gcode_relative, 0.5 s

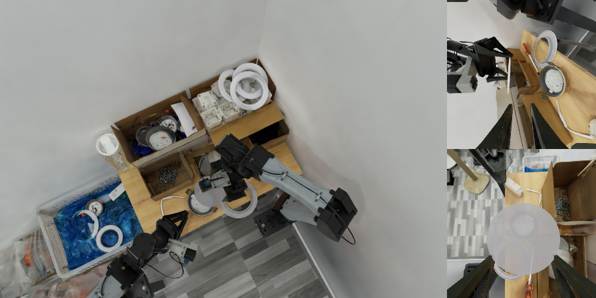R 163 -139 148, 1 54 -84, 100 -2 0, 87. L 130 -1 154, 31 -88 -36, -21 31 -93, 29. Camera -43 -59 1278, 27 -13 -96, -45 -89 -1

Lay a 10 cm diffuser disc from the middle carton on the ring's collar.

T1 G91 G1 X-25.8 Y-36.8 Z-38.3 A-5.1 B0.2 C-2.3 S84.3
T2 G91 G1 X6.1 Y7.1 Z-11.0 A3.9 B12.3 C4.1 S30.3
